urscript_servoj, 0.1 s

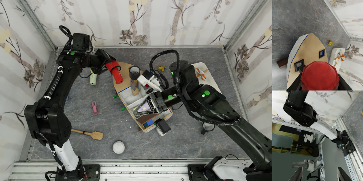R joints 37 82 81 -30 -70 37, 182 30 341, -34 92 -19, 38 -5 -92, 54. L joints -7 112 103 -44 32 -50, 478 162 202, 42 -58 -70, 34 -62 71, 56. Camera 2 36 858, 45 0 -89, 0 -100 0
servoj([0.6463, 1.4314, 1.4063, -0.5263, -1.2209, 0.6392]) # right
rq_move(119) # right
servoj([-0.1274, 1.9498, 1.7941, -0.7750, 0.5596, -0.8749]) # left
rq_move(115) # left

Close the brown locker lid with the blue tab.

rq_move(118) # right
servoj([-0.1378, 1.9623, 1.7826, -0.7712, 0.5712, -0.8992]) # left
rq_move(216) # left
